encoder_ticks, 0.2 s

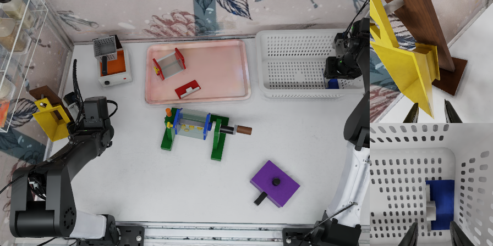R joints -14 144 130 -60 -3 -12, 537 -430 51, 27 -1 -96, -3 -100 0, 41. L joints 2 90 41 -1 -50 -17, 341 442 110, 39 77 -50, 71 -60 -38, 31. Camera -11 7 905, 40 8 -91, 2 -100 -8
1892,3687,3528,1364,2013,1914,41,2075,3076,2517,2035,1484,1855,31

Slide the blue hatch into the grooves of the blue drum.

1894,3714,3539,1382,2013,1907,40,2044,3025,2520,1986,1446,1806,32
